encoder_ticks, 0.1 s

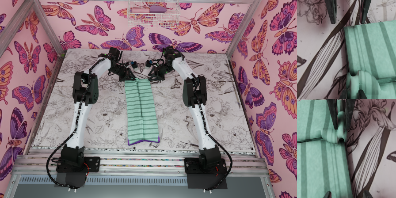R joints 16 156 141 -58 -45 -68, 519 -36 30, 1 74 -68, 100 1 2, 31. L joints -13 151 128 -52 46 68, 511 63 25, 2 -75 -66, -100 -4 1, 11. Camera -183 -13 926, 52 -1 -86, 1 -100 2
2227,3826,3656,1393,1538,1269,31,1901,3762,3507,1460,2567,2820,11

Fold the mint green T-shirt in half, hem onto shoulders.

2227,3846,3681,1371,1537,1262,32,1902,3758,3505,1457,2563,2822,0
